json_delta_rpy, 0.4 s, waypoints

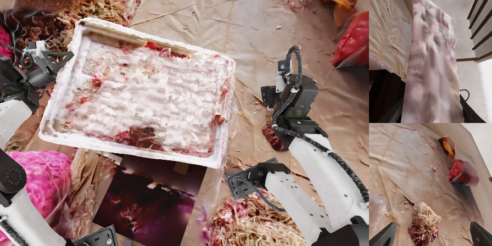R 255 -496 484, 53 -69 -50, -39 -72 58, 94. L 587 146 476, 30 -95 -9, -9 -12 99, 64. Camera 131 -56 1015, 22 -13 -97, -36 -93 4

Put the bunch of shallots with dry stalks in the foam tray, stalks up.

{"right": {"position": {"x": -21.2, "y": -38.4, "z": -54.7}, "rotation": {"roll": 11.5, "pitch": 1.6, "yaw": -9.3}}, "left": {"position": {"x": -26.3, "y": -9.0, "z": -57.1}, "rotation": {"roll": -2.4, "pitch": 6.0, "yaw": -8.9}, "grip": 0.24}}
